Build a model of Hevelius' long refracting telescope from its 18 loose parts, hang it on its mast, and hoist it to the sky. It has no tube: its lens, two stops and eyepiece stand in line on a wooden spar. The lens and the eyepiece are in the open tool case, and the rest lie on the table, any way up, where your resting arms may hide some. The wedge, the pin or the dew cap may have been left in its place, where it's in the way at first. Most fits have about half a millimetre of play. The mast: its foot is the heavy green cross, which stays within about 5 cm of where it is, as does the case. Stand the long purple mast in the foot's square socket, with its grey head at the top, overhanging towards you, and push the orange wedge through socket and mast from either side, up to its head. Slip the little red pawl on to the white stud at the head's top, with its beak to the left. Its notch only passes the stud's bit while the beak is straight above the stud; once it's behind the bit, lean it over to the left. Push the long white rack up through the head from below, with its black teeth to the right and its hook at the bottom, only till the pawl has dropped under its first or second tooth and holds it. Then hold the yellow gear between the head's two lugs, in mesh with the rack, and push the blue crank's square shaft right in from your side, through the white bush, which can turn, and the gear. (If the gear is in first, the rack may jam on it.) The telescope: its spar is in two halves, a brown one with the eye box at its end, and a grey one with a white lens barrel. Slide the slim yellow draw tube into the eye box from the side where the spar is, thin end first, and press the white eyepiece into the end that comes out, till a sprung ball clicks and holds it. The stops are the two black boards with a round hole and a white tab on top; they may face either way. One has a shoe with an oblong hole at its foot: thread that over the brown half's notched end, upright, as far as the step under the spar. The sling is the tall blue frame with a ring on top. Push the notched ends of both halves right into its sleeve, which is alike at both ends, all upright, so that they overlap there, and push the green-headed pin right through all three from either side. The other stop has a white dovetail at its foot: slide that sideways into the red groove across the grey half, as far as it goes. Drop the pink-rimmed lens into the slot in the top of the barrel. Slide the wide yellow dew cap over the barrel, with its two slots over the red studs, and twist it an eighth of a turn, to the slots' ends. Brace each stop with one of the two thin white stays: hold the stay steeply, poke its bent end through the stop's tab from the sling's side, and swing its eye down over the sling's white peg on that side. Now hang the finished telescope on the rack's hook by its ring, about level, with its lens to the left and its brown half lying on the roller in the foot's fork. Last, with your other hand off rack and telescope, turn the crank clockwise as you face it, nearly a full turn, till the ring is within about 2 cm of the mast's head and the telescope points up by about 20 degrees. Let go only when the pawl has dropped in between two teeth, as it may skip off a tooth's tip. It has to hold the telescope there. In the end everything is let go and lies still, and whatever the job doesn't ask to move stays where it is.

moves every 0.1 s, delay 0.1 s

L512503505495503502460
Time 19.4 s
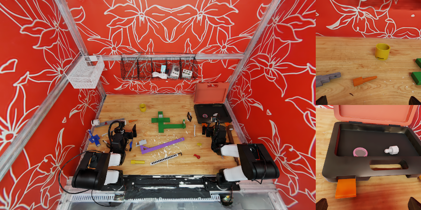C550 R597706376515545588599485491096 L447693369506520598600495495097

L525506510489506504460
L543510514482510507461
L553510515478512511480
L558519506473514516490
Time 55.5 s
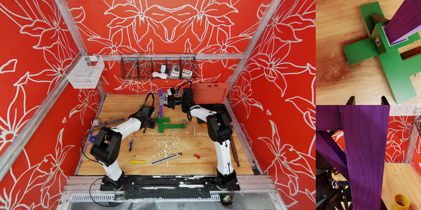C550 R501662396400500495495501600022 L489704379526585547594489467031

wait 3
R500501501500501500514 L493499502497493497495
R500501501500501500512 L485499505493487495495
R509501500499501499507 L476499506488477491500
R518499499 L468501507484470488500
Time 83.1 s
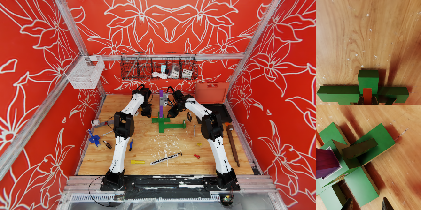C550 R520708399453588508551520584034 L482705395521598499499502600010

L497509501498498501500
L498509500
L500509500
L500509500
L499509500
L499509500
L499509500
L500508501
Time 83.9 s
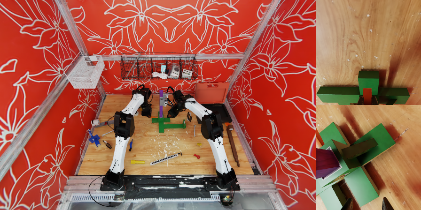C550 R520708399453588508551520584034 L482706394521598498498502600010

L500507501
L500505501
L500502501
hold
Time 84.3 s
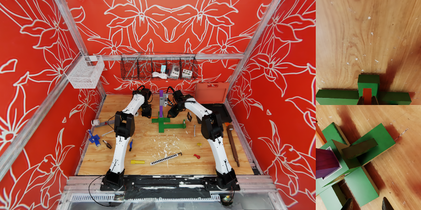C550 R520708399453588508551520584034 L482708394520598497498504600010

hold
hold
L500499501500500500490
hold
hold
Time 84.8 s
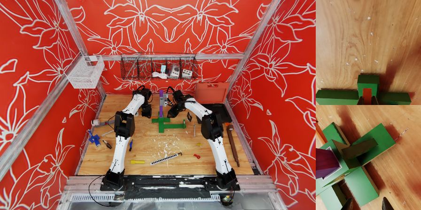C550 R520708399453588508551520584034 L482708394520598497498504600010

L500498500
L500497501
L500497501
L500497500
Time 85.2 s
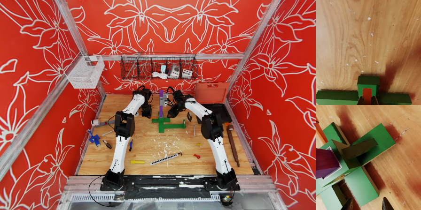C550 R520708399453588508551520584034 L482708395521598497498503600010

hold
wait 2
L500499499500499500491
L500499500500497499491
L503499500
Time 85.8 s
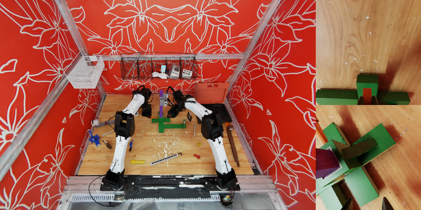C550 R520708399453588508551520584034 L482707395521598497497503600010

L506499499
L507499499
L504499500
L504499500
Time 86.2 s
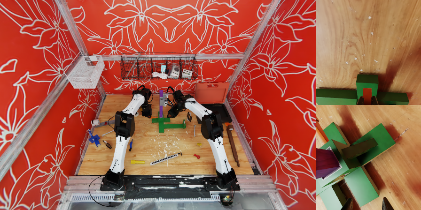C550 R520708399453588508551520584034 L482707395521598497495504600010

L504499500
L504499500
L504499500
L504499500
L503499500
hold
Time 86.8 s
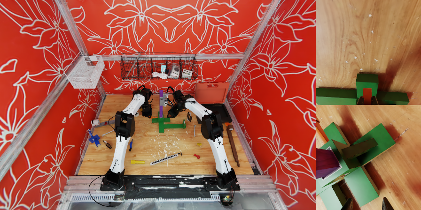C550 R520708399453588508551520584034 L483708395521598498494504600010

hold
L500498500
L500497500
L500497500
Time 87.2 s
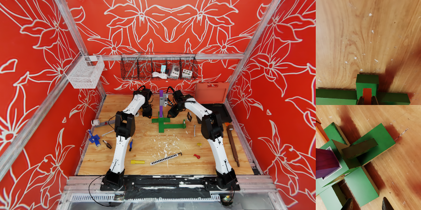C550 R520708399453588508551520584034 L483708395521598497494504600010

L500496501
L500496501
L498496501501501500491
L497497502500502500491
L497497501
L497497501
L497498501
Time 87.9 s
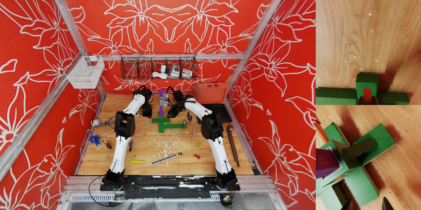C550 R520708399453588508551520584034 L483708395521598498495503600010

L498498501
L498498501
hold
L499503499
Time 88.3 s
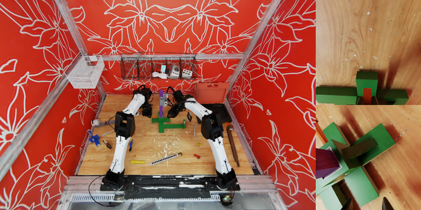C550 R520708399453588508551520584034 L483706395521598498496503600010

L499505499
L499505500
L499505499
L499504500
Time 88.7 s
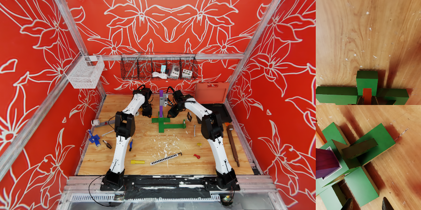C550 R520708399453588508551520584034 L483706395521598498497503600010

L499504500
L499504500
L500503500
hold
hold
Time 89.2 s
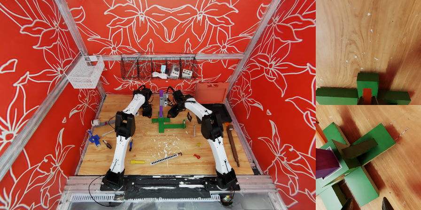C550 R520708399453588508551520584034 L483707395520598497497504600010

hold
L503500500
L506500499
L507500499
L509501499501501499491
L509501500
L510501500
L511502500
L511501500
L510501501
L509501501
